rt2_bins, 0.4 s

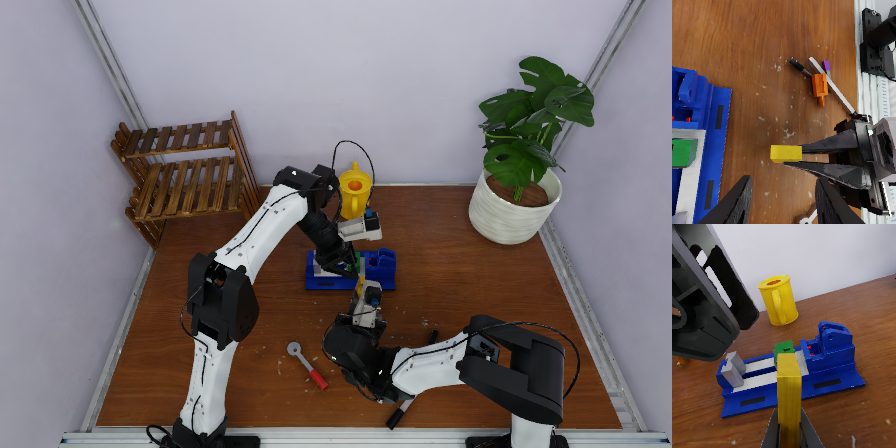R 294 4 122, 98 -2 -18, -7 -97 -24, 12. L 329 18 186, -27 -57 -78, -94 -2 35, 46. Camera -108 43 882, 63 1 -78, 0 -100 -1

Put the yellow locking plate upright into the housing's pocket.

0 128 128 128 128 127 127 255 123 119 117 126 129 128 128
